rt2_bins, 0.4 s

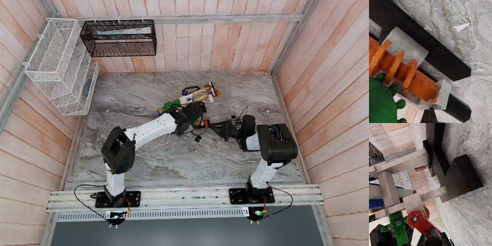R 331 -153 71, 44 86 -24, -36 -7 -93, 15. L 330 12 109, 50 6 -87, -66 67 -34, 0. Camera -148 -5 966, 49 0 -87, -2 -100 -1

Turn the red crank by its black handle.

0 121 130 138 133 124 136 227 126 130 122 130 133 128 255
